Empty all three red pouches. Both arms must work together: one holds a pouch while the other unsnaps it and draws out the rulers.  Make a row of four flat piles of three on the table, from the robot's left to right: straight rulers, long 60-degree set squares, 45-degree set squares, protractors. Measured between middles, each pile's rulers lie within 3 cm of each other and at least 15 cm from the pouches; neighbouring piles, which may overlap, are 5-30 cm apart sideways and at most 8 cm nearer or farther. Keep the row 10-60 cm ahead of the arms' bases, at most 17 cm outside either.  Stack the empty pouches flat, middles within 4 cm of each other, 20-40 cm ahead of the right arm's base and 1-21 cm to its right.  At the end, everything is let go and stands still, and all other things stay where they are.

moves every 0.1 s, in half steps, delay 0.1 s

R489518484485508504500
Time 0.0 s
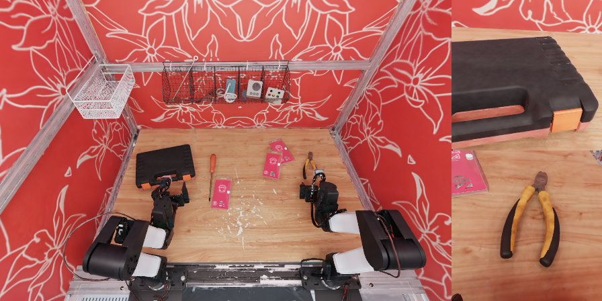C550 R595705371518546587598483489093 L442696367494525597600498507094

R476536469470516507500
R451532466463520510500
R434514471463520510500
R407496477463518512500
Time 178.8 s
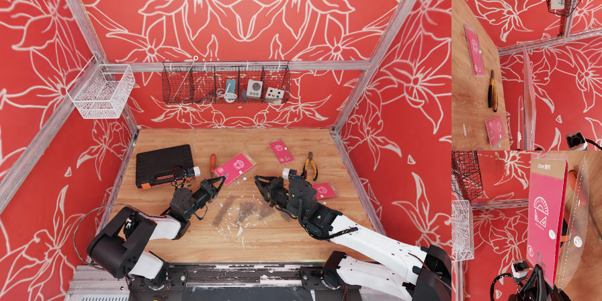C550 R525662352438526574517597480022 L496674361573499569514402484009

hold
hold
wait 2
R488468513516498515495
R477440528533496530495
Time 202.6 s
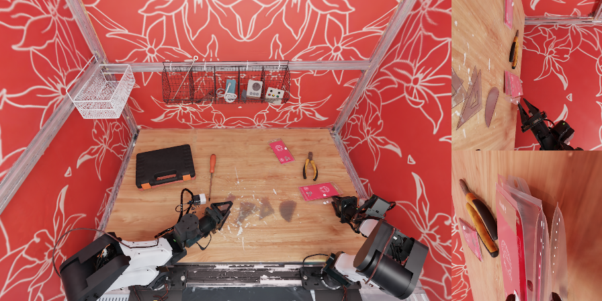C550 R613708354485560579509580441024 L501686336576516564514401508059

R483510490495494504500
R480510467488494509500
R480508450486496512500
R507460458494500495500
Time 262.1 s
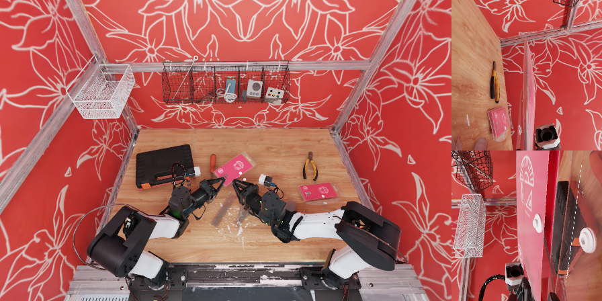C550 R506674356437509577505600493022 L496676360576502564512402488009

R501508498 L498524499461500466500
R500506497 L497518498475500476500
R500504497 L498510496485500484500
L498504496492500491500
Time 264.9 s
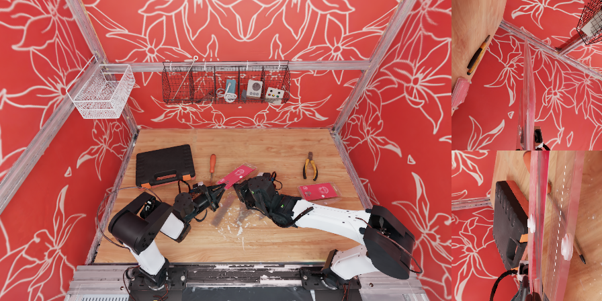C550 R507679355445549567532587463000 L497685358578502563472412537009

R542494467490506493500 L494500505
R543456460502506504500 L491504508497494500500
R532410457514504518500 L491510508496494502500
R527356460540502547500 L496522505494496505500
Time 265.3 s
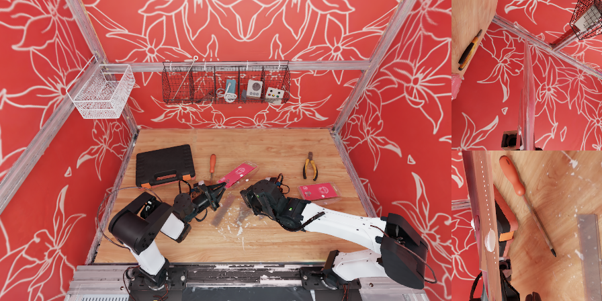C550 R514681348449557564539582458000 L497682358577497564468412535009

R530328467558500569500 L499526502492498507500
R549390474561502568500 L500526500492500507500
R556436485560504563500 L501526498492502507500
R542460497547506550500 L501522498492502507500
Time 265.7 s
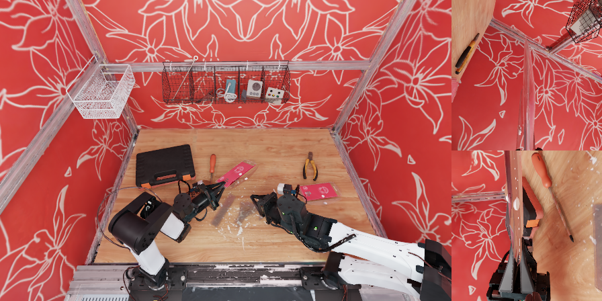C550 R524677338439535571524594475000 L496682359576498565467412535009

R526450505540506543500 L501520498495502506500
R504408515536506542500 L501514498
R495394516530506540500 L501506498
R491394518527504538500
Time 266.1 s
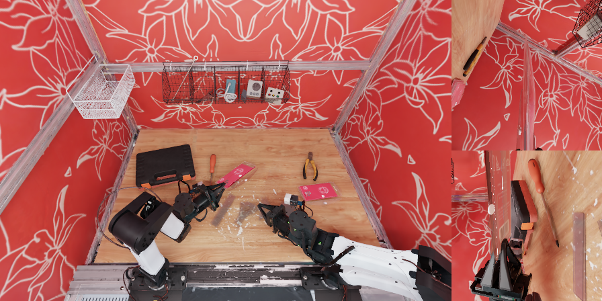C550 R528683337437527573520596482000 L496685359576501565470412536009

R494402515523504532500
R494410515522504531500
R493416512520504527500
R493422510518504526500
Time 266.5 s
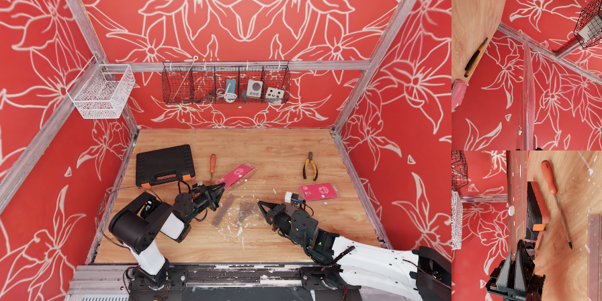C550 R528679338437521575515598485000 L496685359576501565470412536009

R496432509516502522500
R494442508511502518500
R494458505509500514500
R496476502504500508500
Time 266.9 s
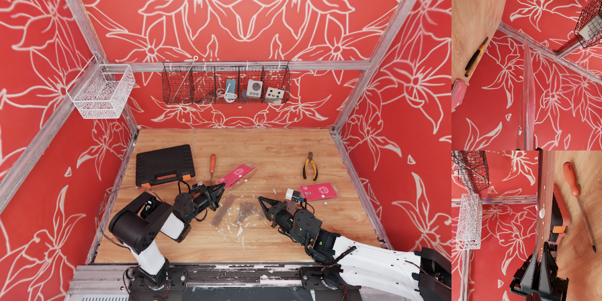C550 R528671339437511576507599491000 L496685359576501565470412537009

R497494500
hold
R498504499
R498504499
R500506500
R500506500
R500506500
R498506499
R500506500
R500504500
R498512486493492490518 L500504500500500503500
R493518472487482480518 L500508500502500507500
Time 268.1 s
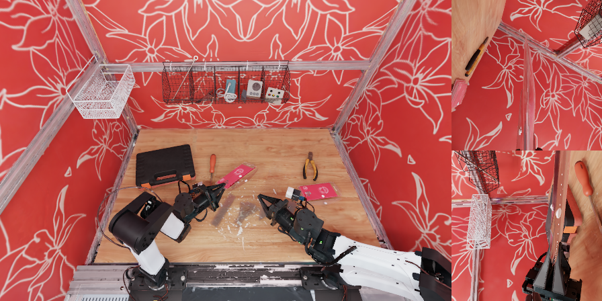C550 R528670339437511577506599491006 L496685359576501565470412537009

R491490518484488478512 L500508500512500517500
R490464567481496478500 L500506500521500526500
R489460584484502481500 L500496500534500535500
R485480564486500482500 L499482502546502542500
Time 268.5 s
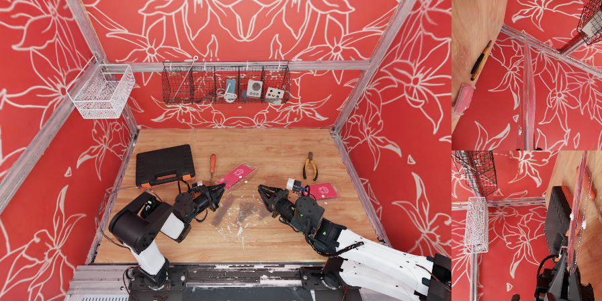C550 R527660350439518577510598485018 L496686359576504565479407530009

R489512522489494484500 L498466503555502544500
R493514502493492490500 L499460504558502546500
R498518496496494492500 L502456507558502543500
R501514496498496493500 L502454507554500541500
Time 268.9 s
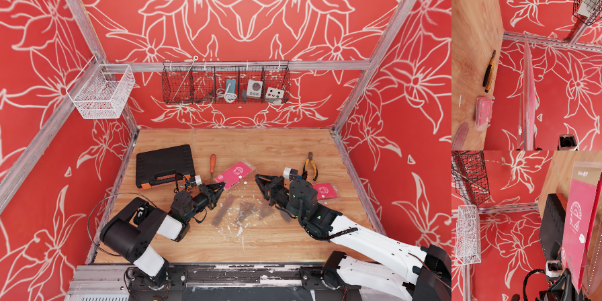C550 R526661352439524575514597481018 L496681359576503565499400505009

R500510497499496494500 L501458508544500531500
R500508497499496494500 L500462507536500522500
R500506497 L501474506522500514500
L502480504514500508500
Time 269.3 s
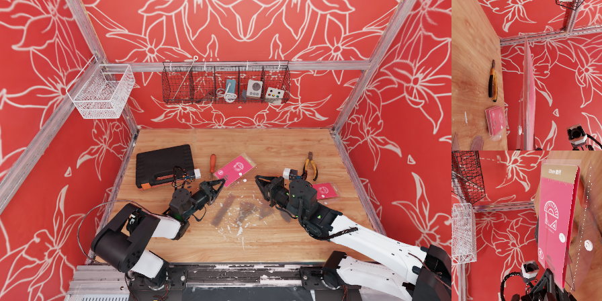C550 R526662352438526574516597480018 L496678360576501565512402487009

L503480502509500504500
L503478502509500502500
L503476502507500500500
L503476502507500498500
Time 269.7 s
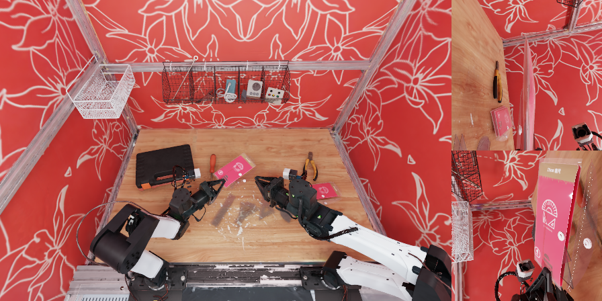C550 R526662352438526574517596480018 L496678360576502565515402486009

L503480502506500499500
L502490501
hold
hold
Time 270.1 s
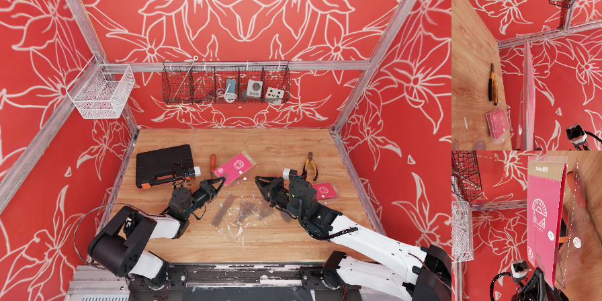C550 R526662352438526574517596480018 L496675360576500565514402483009

hold
hold
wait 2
R486468512515504516500 L500500500491500488500
R472440524532508531500 L499500502483500480500
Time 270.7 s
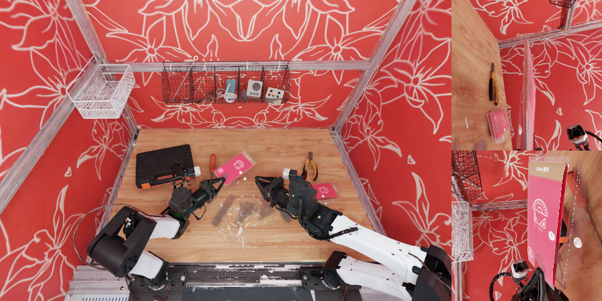C550 R525662352438526574517597481018 L496675360576500565514402484009

R442480527530506530500 L498508503478500479500
R420534523522502521500 L498520503476500482500
R428570513510500510500 L497520500481500488500
R447568508504500505500 L497516500489500492500
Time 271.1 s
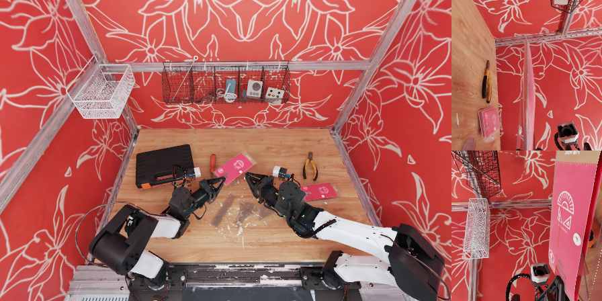C550 R513667356436515575511599489018 L496676360576500565506400492009

R476514505509502512500 L496510499494500495500
R492482501512504517500 L496512499495500496500
R501488498511504516500 L496512499494500498500
R502512497506502509500 L497512498
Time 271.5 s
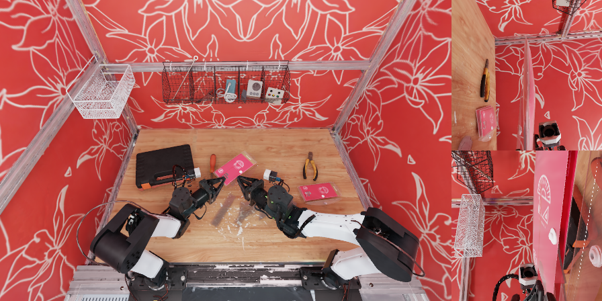C550 R510667357436508576506600494018 L496676360576499565504400493009

R504548495499502502500 L497512498
R504568495494502495500 L497512498
R506554495495502496500 L497510498
R508532496 L497508498
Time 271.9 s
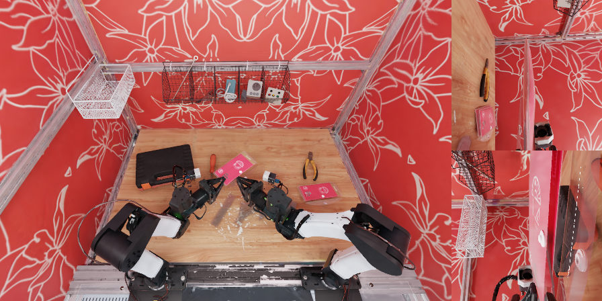C550 R510674358436510576507599493018 L496677360576500565504400495009

R501514496499504502500
R495512496
R488516493
R482512491
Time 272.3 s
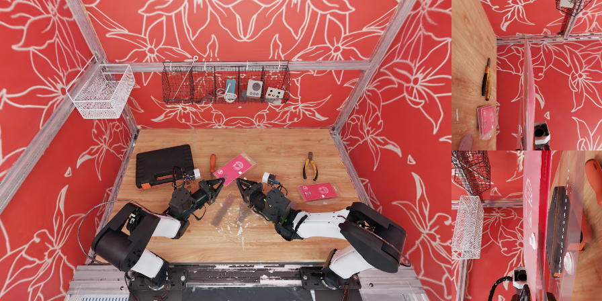C550 R509675357437511577508599492018 L495677360576500565504400496009

R477506488
R476506485499500502500
R486502489
R494498495
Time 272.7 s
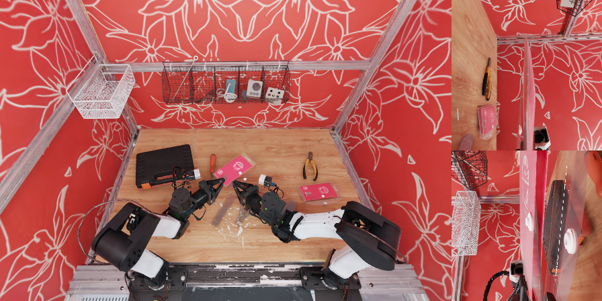C550 R505675355436511576508599493018 L495677360576500565504400496009

hold
hold
R500506497
R500506497
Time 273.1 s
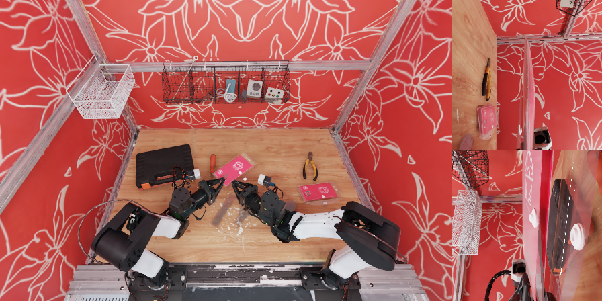C550 R505675355436510576508599493018 L495677360576500565504400496009

R500504497
R500504497
R500504500
R500504500
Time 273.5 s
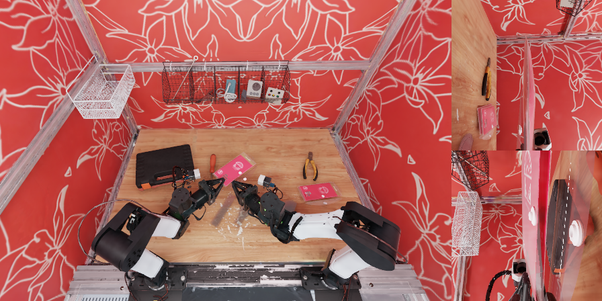C550 R505675355436510577507599492018 L495677360576500565504400496009

R500504500
R500504500
R500504500
R500504500
R500504500
R500504500 L502500501510500510500
R500504500 L503498500522500521500
L503494500527500528500
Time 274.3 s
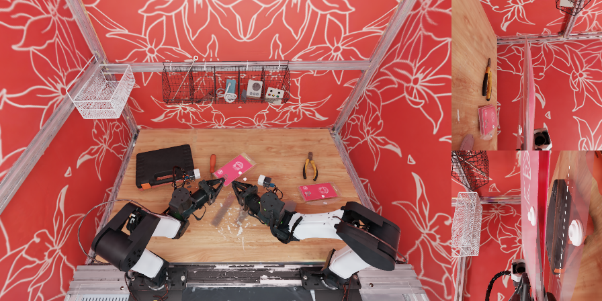C550 R505675355437511577507599492018 L495677360576500565507401492009

L504488498530500527500
R500496500 L504484498530500527500
R500494500 L506482499530500527500
R500494500 L506482499531500526500
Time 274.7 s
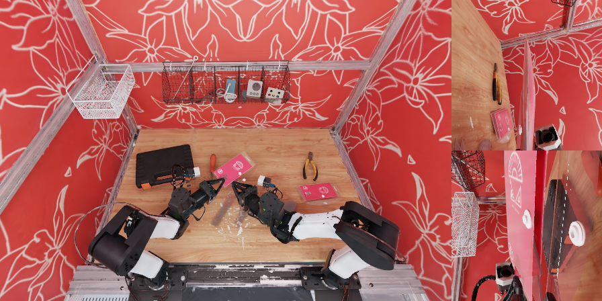C550 R505676355437512576508599491018 L495676360576501565519404479009

R500494500 L507482500531500526500
R500494500 L508478499527500520500
R500494500 L508474499524500518500
R500496500 L510476497517502510500
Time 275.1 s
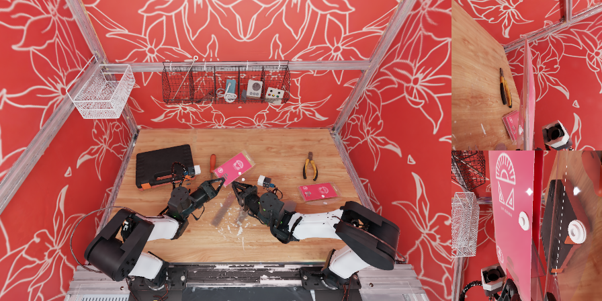C550 R505676355437511577508599492018 L495675359576502565529410468009

L507476500514500505500
L507480500509500502500
L507482500507500500500
L507482500
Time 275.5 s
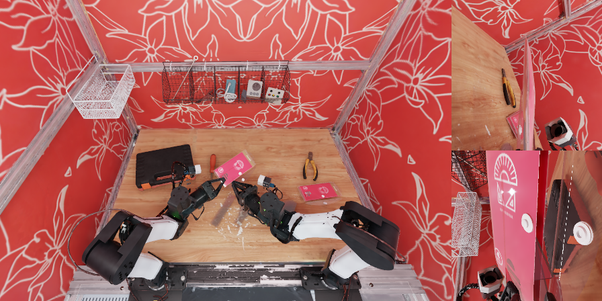C550 R505675355437511577507599492018 L496674359576501564531412465009

L506482502
L506482502
L503482502
R501504498 L503486500
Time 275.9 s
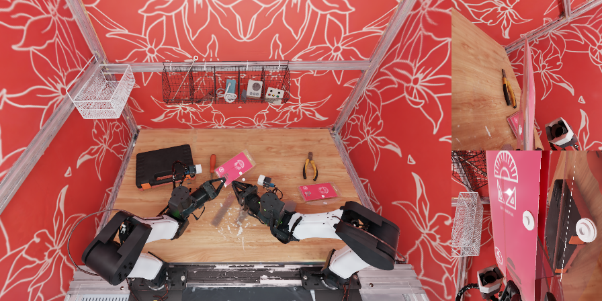C550 R505675355436510577506600493018 L496674359576501565532413464009

R501506498 L503488500
R501506498 L501488498
R501506498 L500490500
R501508498 L500490500
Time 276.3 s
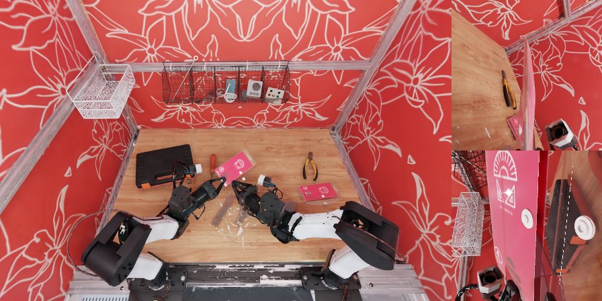C550 R505674355436509577506600493018 L496673359576501565533413464009

R501506498 L500490500
R501506498 L500490500
R501506498 L500490500
R501506498 L500490500
R501508498 L500492500
R501508498 L500494500
R500508500 L500494500
R500508500 L501494498
R500508500 L501494498
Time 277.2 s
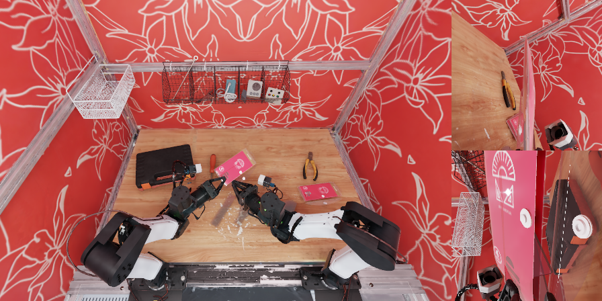C550 R505674355436509577506600493018 L496673359576501565532413464009

R500508500 L501494498
R500508500 L500494500
R500508500 L500494500
R500508500 L501494498
R500508500 L501494498
R500508500 L501494498
R500506500 L499494502488502486500
R500506500 L499494502474502471500
R500508500 L499498502466502465500
R500510500 L499502502464504461500
R500510500 L499506502466504462500
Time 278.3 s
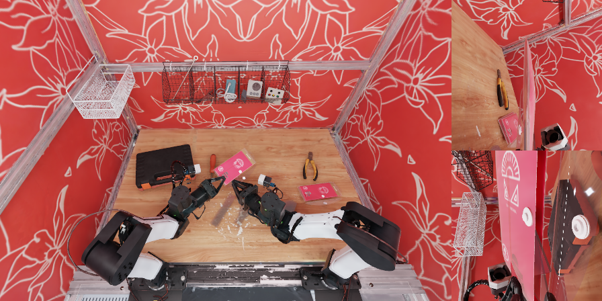C550 R505673355437508577505600494018 L496674360575501566522405476009

R500510500 L500508500466504462500
R498510499 L498510496466502462500
R498510499 L496512495465502464500
R498510499 L498520493467502468500
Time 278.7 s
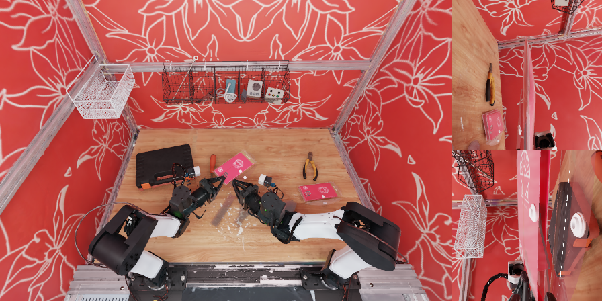C550 R505673356437508578505600494018 L496676361575500566506400493009

R498510499 L498528493469502474500
R498506499 L499526492478502483500
L499522492484500491500
L497516490489500494500
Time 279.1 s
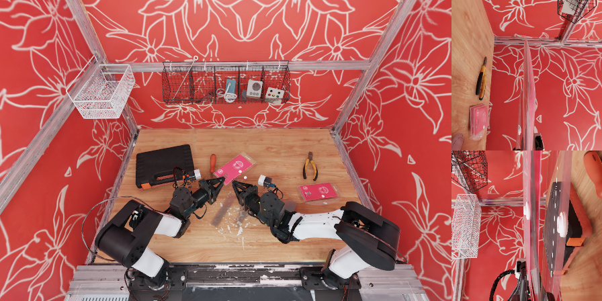C550 R505675355437511577507599492018 L496677361575499566497400502009

L496514492492500497500
L495514494494500498500
L495514494
L496514495
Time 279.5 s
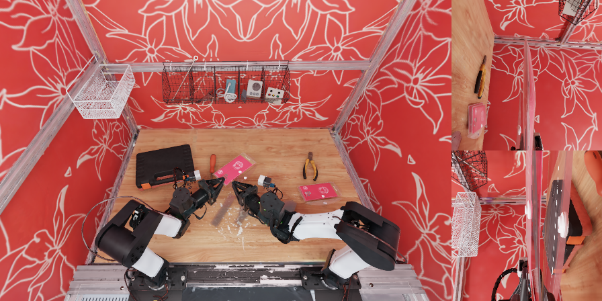C550 R505675355436511576507599492018 L495678361575499566495400504009

L498512496
R503496502 L500510497
R503494502 L501508498
R503494502 L501508498
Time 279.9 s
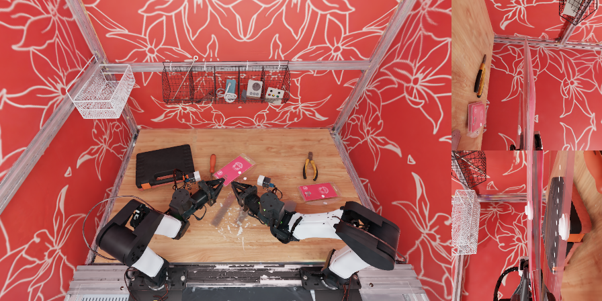C550 R504676355436511576508599492018 L495678361575499566494400505009

R503496502 L500508500
R503496502 L500508500
R503496502 L500508500
R503496502 L500508500
R503494502 L500508500
R503494502 L500506500
R503494502 L500506500
R502494501 L500506500
R502494501 L500506500
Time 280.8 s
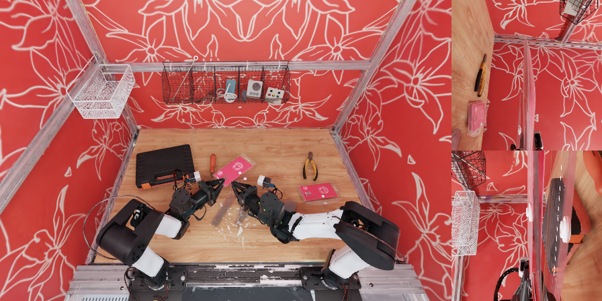C550 R505676355436511576508599492018 L495678360576499565494400505009

R500494500 L500506500
R500494500 L499506502
R500496500 L499506502
R500496500 L499506502
R500494500 L500504500
R498494499 L499504502
R498496499502498504495 L497504500
R497496500504500505495 L497504500
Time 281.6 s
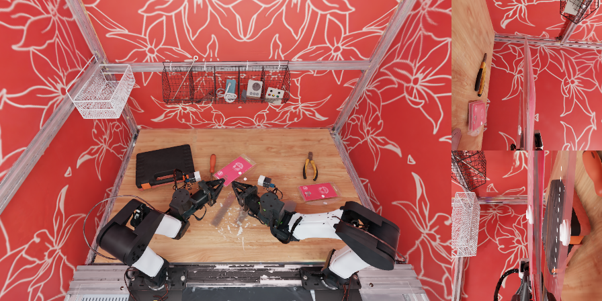C550 R505676355437511577508599492017 L495679360576499565494400505009

R496500499502498504492 L500504500
R493504500500498503494 L499504502
R496536495490498490495 L496498502495498494500
R502568491478498479495 L496490502492498487500
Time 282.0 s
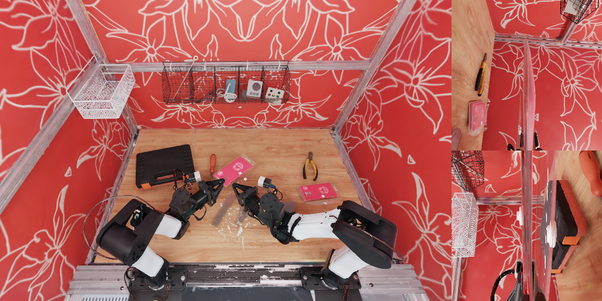C550 R505678355437512577508599491003 L495679360576500565494400506009

R504562488467498470500 L499498502481498478500
R508556486458498463500 L499500502473498470500
R511544486452498457500 L500496503469498462500
R513538482451496456500 L502490501468496456500
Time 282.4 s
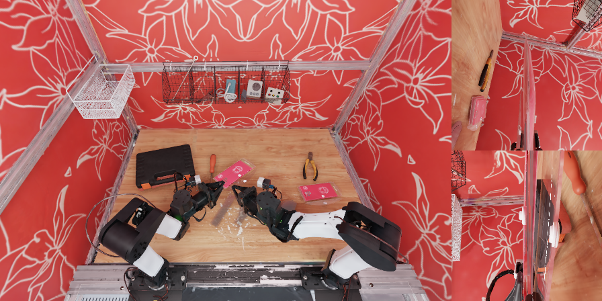C550 R505680355439527575518596480001 L495683360576503565486403520009

R503514490456496465505 L504500498469496462500
R494488498466496475500 L506510495471498468500
R497490498475498484500 L505502496481498478500
R502494494482498491500 L504498498491500486500
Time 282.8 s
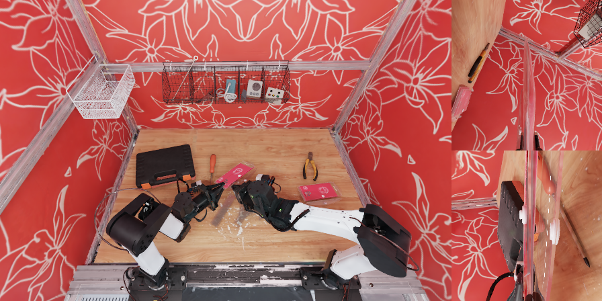C550 R505680355445547569532588465001 L496685360575502566472410534009

R509492484488500496500 L501498498496500492500
R515486476490500500500
R527480468491500498500 L499492502
R539480462491502496500 L499492502
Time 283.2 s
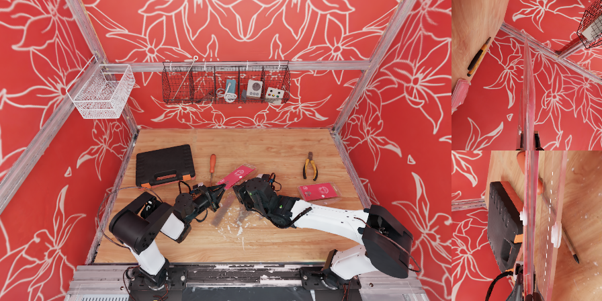C550 R507679354446551567534586462001 L497685358576501565470412537009

R539444454501500506500 L496496505
R535410446511498516500 L496502505
R540388443531496536500 L496504505
R548374446546494552500 L498510503
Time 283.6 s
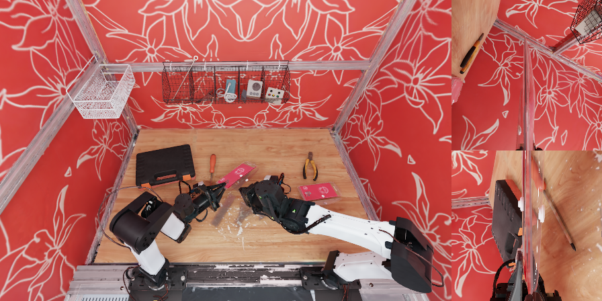C550 R513671346444547568532588466001 L497682359576497565467412534009

R567426460552498554500 L499516502492498504500
R574464475554500551500 L500516500494500505500
R561492488542502537500 L501514498495500504500
R541486498533504530500 L501508498
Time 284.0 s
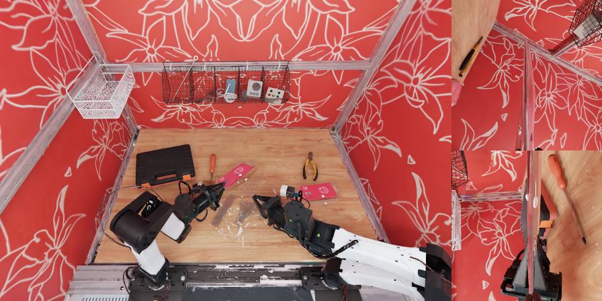C550 R525674339438527574519596481001 L496684359575499566468412535009

R510444503527500528500 L501504498
R498430503522498527500
R495430504518498523500
R493442502516498519500
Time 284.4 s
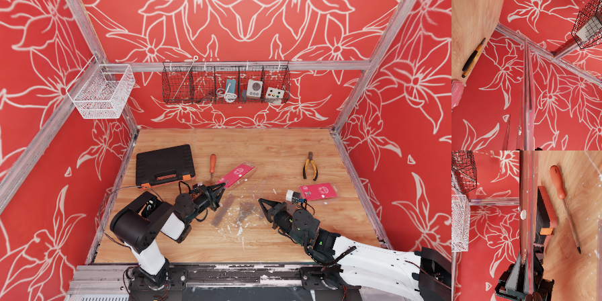C550 R529676339438518577514598488001 L496685359575500566468412536009

R494450501512496517500
R496454499512496514500
R496464499509496512500
R494474498505498506500
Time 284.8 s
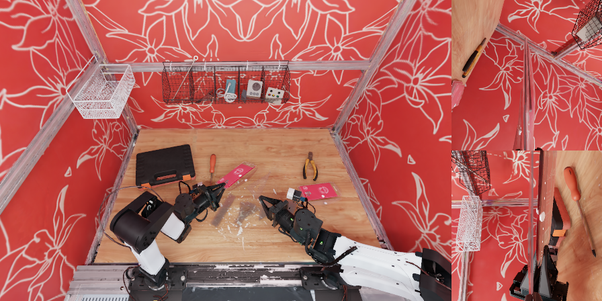C550 R529672339438511577508599492001 L496685359575500566468412536009

R496486499
R497492500
R497492500
R497492500
R497494500
